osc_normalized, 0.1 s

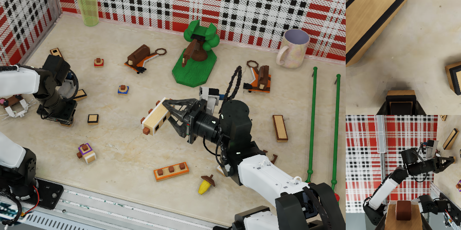R 192 -41 238, 27 96 0, -1 0 -100, 31. L 240 297 23, 26 -1 -97, 0 -100 1, 30. Camera -397 -216 952, 62 17 -77, 27 -96 0

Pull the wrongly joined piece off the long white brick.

[0.000, 0.000, 0.000, 0.000, 0.000, 0.000, 1.00, 0.001, -0.002, -0.001, 0.000, 0.000, 0.000, 1.00]
